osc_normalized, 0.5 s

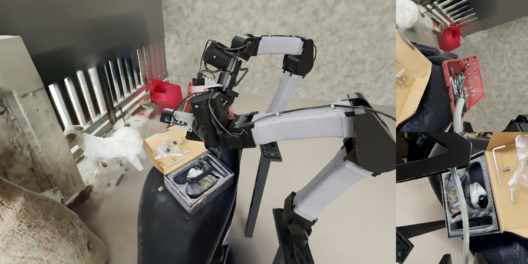R 253 -44 259, 29 51 -81, 55 -78 -29, 21. L 322 9 276, 41 -88 -23, -22 -35 91, 6. Camera 235 607 625, 9 -82 -56, -99 -11 0

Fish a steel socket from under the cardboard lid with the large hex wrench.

[-0.159, -0.076, -0.051, -0.343, -0.310, 0.288, 0.53, 0.033, -0.012, -0.066, 0.041, 0.191, 0.003, 1.00]
